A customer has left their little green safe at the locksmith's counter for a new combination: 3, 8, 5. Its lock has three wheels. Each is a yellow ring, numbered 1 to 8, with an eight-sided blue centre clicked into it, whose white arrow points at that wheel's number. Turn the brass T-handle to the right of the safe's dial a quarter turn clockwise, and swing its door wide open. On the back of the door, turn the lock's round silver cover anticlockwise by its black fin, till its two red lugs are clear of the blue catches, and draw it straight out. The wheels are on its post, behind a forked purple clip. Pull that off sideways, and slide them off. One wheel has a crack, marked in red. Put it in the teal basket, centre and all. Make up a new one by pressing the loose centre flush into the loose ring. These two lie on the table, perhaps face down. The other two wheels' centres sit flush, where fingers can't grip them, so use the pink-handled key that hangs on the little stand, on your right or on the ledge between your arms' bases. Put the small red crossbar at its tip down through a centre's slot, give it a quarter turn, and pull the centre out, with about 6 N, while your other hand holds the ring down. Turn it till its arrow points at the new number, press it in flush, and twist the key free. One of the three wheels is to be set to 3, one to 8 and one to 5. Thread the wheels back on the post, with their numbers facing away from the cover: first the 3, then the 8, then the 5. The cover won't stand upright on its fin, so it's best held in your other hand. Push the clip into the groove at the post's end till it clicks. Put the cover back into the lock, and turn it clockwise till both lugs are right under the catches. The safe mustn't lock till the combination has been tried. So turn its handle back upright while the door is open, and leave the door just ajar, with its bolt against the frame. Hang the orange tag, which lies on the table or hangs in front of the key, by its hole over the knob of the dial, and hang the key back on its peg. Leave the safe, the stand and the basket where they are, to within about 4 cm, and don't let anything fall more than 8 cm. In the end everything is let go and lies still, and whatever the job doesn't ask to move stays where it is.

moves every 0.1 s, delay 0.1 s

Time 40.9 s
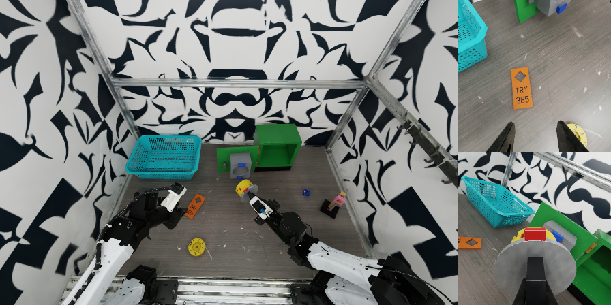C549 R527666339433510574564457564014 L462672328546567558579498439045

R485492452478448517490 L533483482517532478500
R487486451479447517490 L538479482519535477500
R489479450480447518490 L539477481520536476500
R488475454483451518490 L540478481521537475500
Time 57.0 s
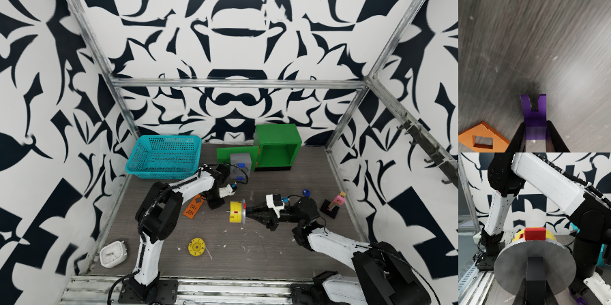C549 R518658319400495500500498600014 L489713348501600501549500413022

L499510498
L498511498
L498512498
L497513496
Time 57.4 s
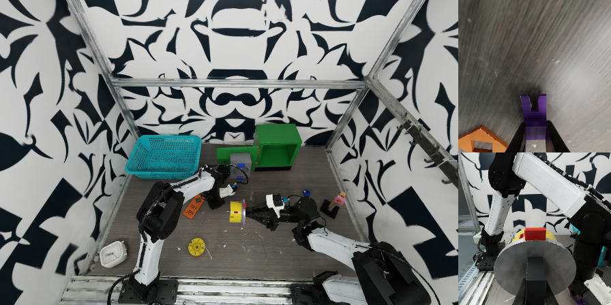C549 R518658319400495500500498600014 L489714349501600501549500413022

L497514496
L496514495
L497513496
L500500500500500500490
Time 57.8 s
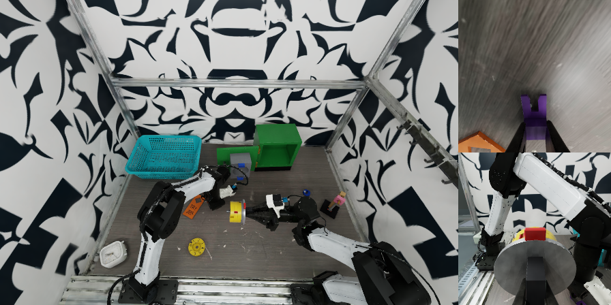C549 R518658319400495500500498600014 L489715349501600501549500413021

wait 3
L500500500500500500524
L500500500500500500524
L500500500500500500517
hold
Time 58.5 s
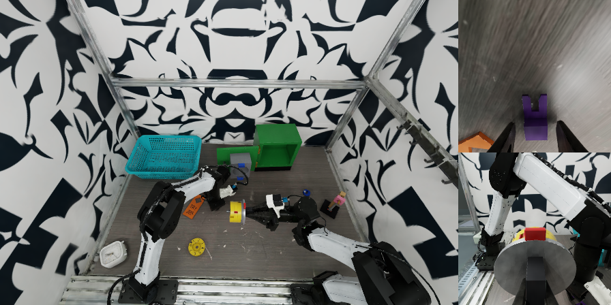C549 R518658319400495500500498600014 L489715349502600501549500413044

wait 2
L499487499
L499474498
L499460493502502494506
L499450489504504487506
L499443480507507475515
